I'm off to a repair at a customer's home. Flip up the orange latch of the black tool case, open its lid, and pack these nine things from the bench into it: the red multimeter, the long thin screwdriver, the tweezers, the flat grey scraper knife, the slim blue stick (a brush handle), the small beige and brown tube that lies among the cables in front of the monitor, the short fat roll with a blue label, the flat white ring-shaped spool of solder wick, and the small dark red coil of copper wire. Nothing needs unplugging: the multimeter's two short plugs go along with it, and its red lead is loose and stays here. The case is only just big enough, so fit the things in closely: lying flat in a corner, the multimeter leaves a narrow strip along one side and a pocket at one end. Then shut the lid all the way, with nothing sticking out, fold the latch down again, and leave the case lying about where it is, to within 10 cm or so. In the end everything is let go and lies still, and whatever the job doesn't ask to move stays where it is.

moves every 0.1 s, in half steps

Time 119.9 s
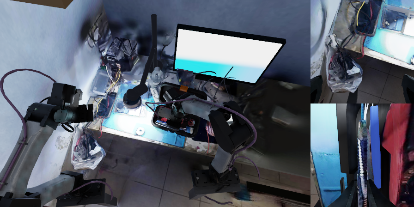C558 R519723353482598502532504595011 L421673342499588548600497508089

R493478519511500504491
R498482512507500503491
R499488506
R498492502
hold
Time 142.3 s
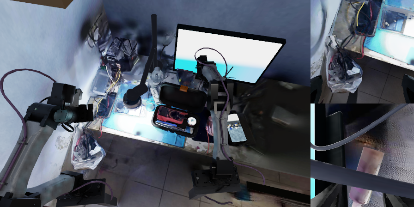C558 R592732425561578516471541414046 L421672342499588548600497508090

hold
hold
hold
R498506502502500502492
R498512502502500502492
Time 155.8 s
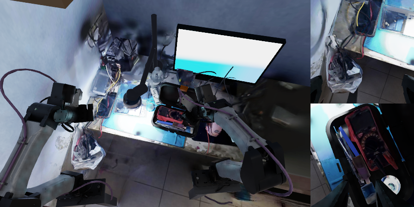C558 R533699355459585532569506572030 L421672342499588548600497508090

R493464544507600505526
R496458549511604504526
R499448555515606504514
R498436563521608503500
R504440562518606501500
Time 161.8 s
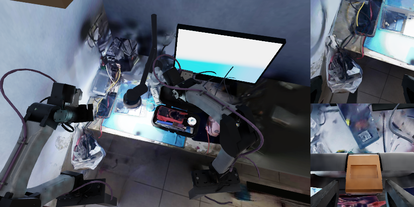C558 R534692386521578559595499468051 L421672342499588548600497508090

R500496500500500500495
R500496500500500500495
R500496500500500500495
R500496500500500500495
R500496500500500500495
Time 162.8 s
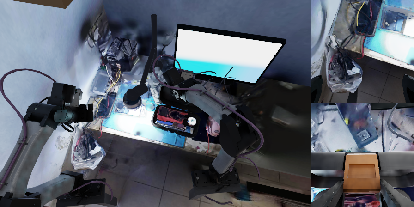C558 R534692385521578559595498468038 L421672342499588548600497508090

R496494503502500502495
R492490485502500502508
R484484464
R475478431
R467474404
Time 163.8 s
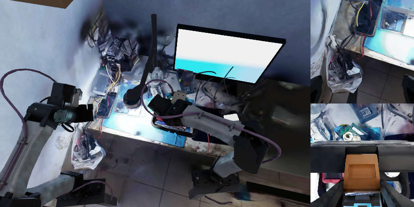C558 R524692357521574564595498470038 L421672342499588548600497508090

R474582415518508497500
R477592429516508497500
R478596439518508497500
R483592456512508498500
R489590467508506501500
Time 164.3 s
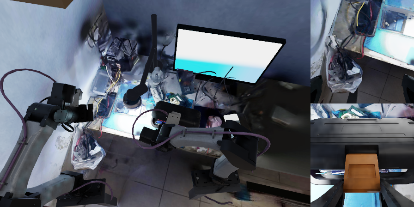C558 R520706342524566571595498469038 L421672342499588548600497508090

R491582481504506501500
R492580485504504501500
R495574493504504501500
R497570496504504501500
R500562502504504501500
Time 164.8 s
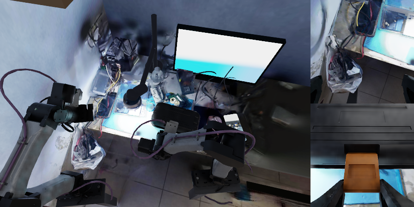C558 R518717338524567570595499469038 L421672342499588548600497508090

R503556506506504499500
R506552509508504499500
R508548511508502497500
R510550513508502497500
R512548512506502497500
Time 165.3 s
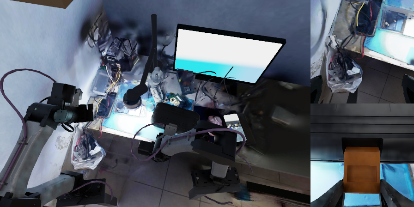C558 R517724338524567571595500469038 L421672342499588548600497508090

R512538512506502497500
R512530510
R511524506
R511520506
R513520506
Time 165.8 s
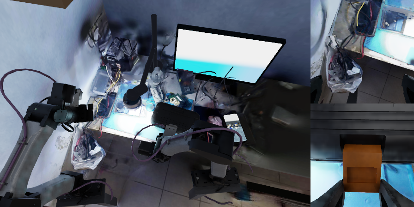C558 R517726339523566571595500469038 L421672342499588548600497508090

R513520506
R511516504
R511512502
R510506498
R510504496
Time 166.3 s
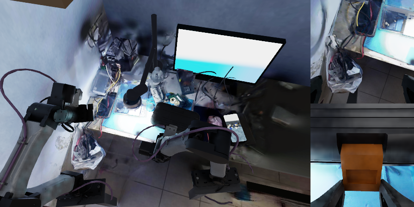C558 R517728340524565572595501468038 L421672342499588548600497508090

R510502496
R508502497
R508502497
R508502497
R508502497
R506502497
R506502497
R506502497
R506502497
R506502497
R506502497
R505506503497504496500
R506512509497506496500
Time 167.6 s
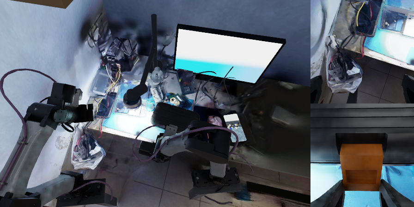C558 R517728341524564572595501467038 L421672342499588548600497508090

R506516515497506496500
R507518519
R504512514
R504506510
R503504504498498498514
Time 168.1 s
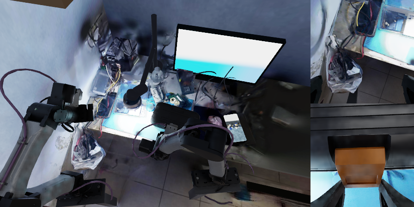C558 R518731343527565571593501464040 L421672342499588548600497508090

R501502504498498498513
R498500502500496498507
R490496502
R490496502
R490496502
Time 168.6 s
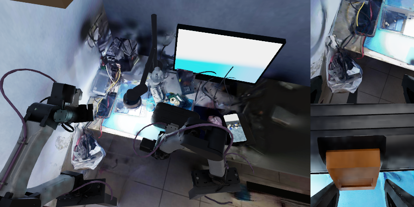C558 R520731343528566570593499463050 L421672342499588548600497508090

R489492494
R488490488
R487488484
R490488489
R491486491
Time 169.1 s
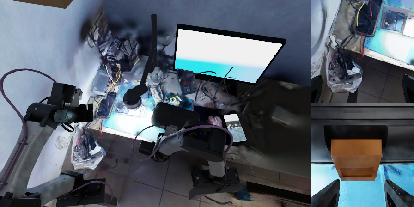C558 R519731341527565571594498466050 L421672342499588548600497508090

R488484490
R486482486
R488482486
R491486491
R495488495
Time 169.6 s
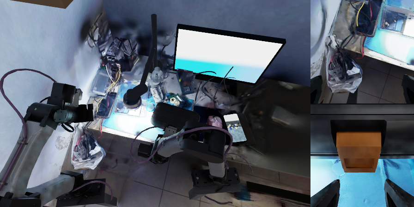C558 R518730338527565571594498466050 L421672342499588548600497508090

R494490499
R494490499
R492490499
R492490499
R492492501
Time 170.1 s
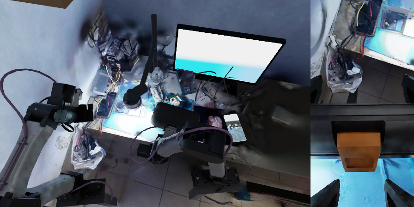C558 R517730338527565571594499465050 L421672342499588548600497508090

R496494501
R500496500
hold
hold
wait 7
R498498502500500500495
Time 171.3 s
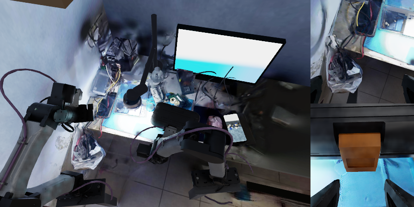C558 R517729338527565571593500464049 L421672342499588548600497508090

R498498502500500500495
R500500502500500500495
R500500502500500500495
R500500502500500500495
R500500500500500500495
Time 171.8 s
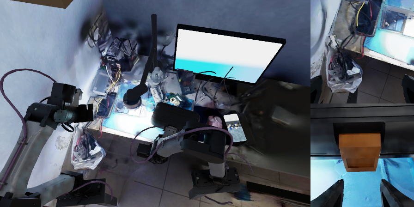C558 R517729338527565571593500464040 L421672342499588548600497508090

R498500500500500500495
R500500500500500500495
R500500500500500500495
R500500500500500500495
R500500500500500500495
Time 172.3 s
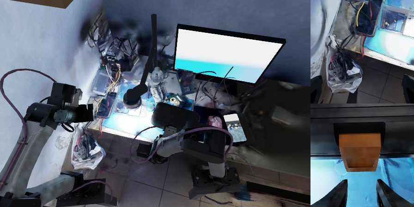C558 R517729338527565571593500464032 L421672342499588548600497508090

R500500500500500500495
R500500500500500500495
R500500500500500500495
R500500500500500500495
R500500500500500500495
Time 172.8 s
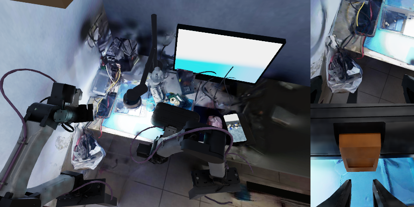C558 R517729338527565571593500464023 L421672342499588548600497508090

hold
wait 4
R502500510
R505502519
R505502521
R505504521
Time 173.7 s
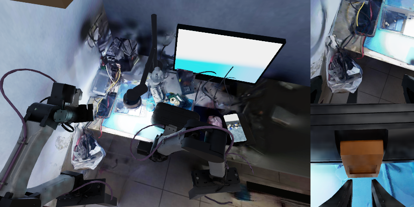C558 R517729340527565571593500464021 L421672342499588548600497508090

R507506517
R509506517
R513506516
R513506518
R510506515
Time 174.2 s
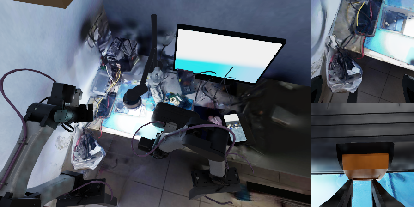C558 R518729344527566571593500464021 L421672342499588548600497508090

R509506509
R507506503
R506506501
R506506501
R506506501
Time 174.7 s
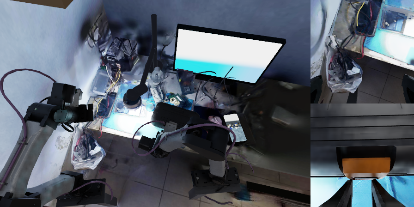C558 R518729344526566571594500465021 L421672342499588548600497508090

R506506501
R506504501
R504502501
R504500501
R504500501
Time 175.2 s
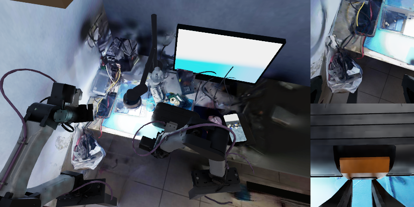C558 R518730344526566571594500465021 L421672342499588548600497508090

R504500501
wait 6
R494490477
R484480452
R477458431500500498540
R465438421500500502540
R470416426499502504540
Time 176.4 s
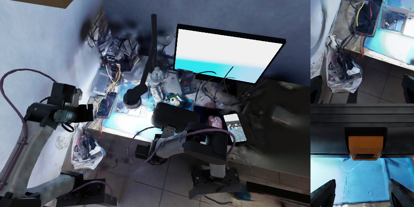C558 R514724336525564572594500467065 L421672342499588548600497508090

R483404430498506502530
R498430450496506499521
R509462466493506495506
R517490477493506493500
R509498480491504495500
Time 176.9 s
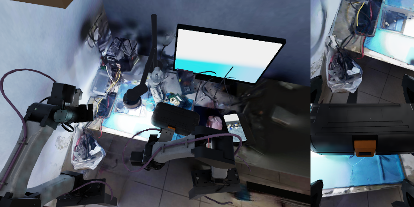C558 R513713330526563573594501466089 L421672342499588548600497508090

R501500482492502499500
R497500482492502501500
R494502487494502501500
R492500489
R495502493
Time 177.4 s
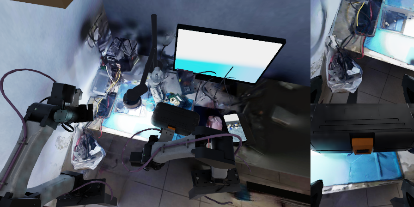C558 R513713329527565571593500464089 L421672342499588548600497508090

R499504496
R502504498
hold
hold
hold
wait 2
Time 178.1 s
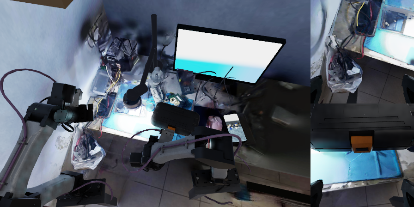C558 R513713328528565571593500464089 L421672342499588548600497508090

hold
hold
hold
hold
hold
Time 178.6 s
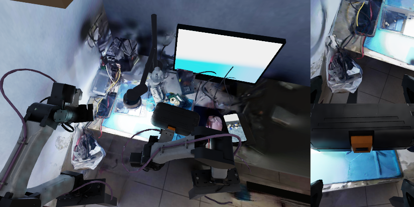C558 R513713328528565571593499464089 L421672342499588548600497508090

hold
hold
hold
hold
hold
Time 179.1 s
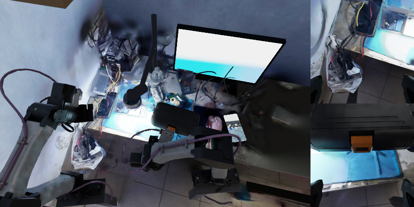C558 R513713328528565571593499464089 L421672342499588548600497508090

hold
hold
hold
hold
hold
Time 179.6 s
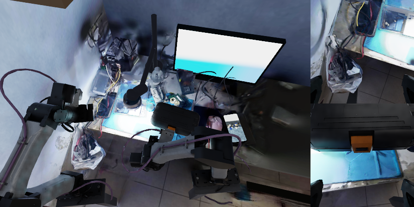C558 R513713328528565571593499464089 L421672342499588548600497508090

done
